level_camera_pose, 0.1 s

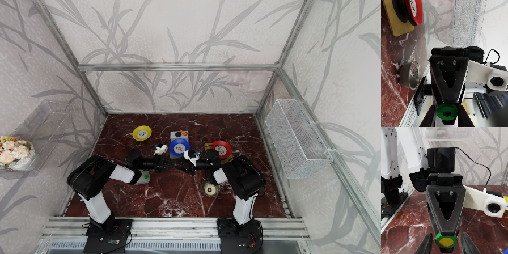R -73 749 365, -100 0 2, 2 2 100, 35. L -94 751 365, 100 1 -2, 1 -100 2, 23. Camera 905, -1 78 63, 100 1 0
R482687341400500502502502600035 L476688341600501498501400502023

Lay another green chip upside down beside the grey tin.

R482687341400500502502502600036 L476688341600501498501400502019
